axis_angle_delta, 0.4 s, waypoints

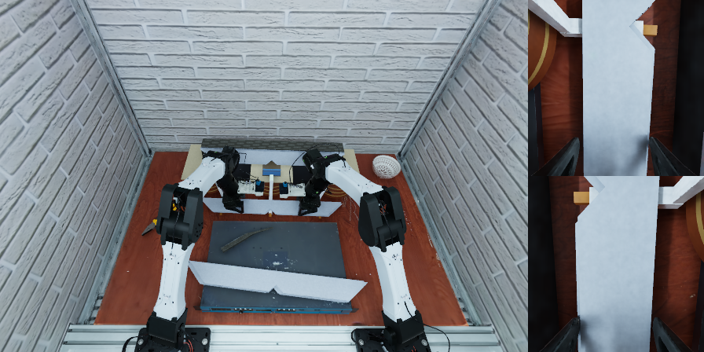R 431 -81 41, -3 32 -95, 100 -1 -4, 67. L 436 138 48, -3 -33 -94, -100 2 2, 66. Camera -118 64 890, 63 -1 -78, 0 -100 1

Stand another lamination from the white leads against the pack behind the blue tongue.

right position: 0.1 0.0 0.1; rotation: 0.35 -0.94 0.00 0.3; gripper: 6.6
left position: 0.1 0.0 -0.4; rotation: 0.75 -0.13 -0.64 0.5; gripper: 6.6
